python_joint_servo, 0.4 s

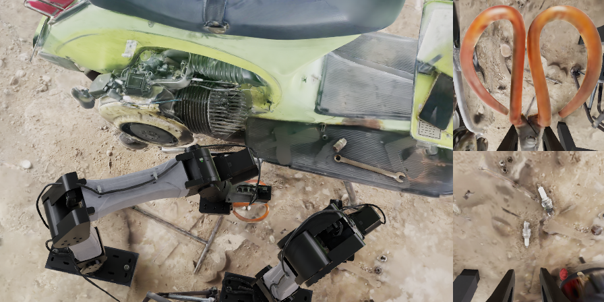R joints -43 98 29 -18 0 -48, 156 -349 131, 4 -2 -100, 9 -100 3, 28. L joints -58 93 81 -66 1 25, 177 -73 347, 9 -16 -98, -99 -13 -7, 26. Camera -155 -150 1559, 34 7 -94, 21 -98 0
right.servo_j([-0.749, 1.702, 0.499, -0.309, 0.004, -0.841])
right.gripper.move(0.028)
left.servo_j([-1.013, 1.631, 1.407, -1.152, 0.023, 0.433])
left.gripper.move(0.026)

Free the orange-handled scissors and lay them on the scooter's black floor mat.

right.servo_j([-0.750, 1.677, 0.505, -0.382, 0.012, -0.841])
left.servo_j([-1.063, 1.949, 1.845, -1.202, -0.133, 0.525])
left.gripper.move(0.000)
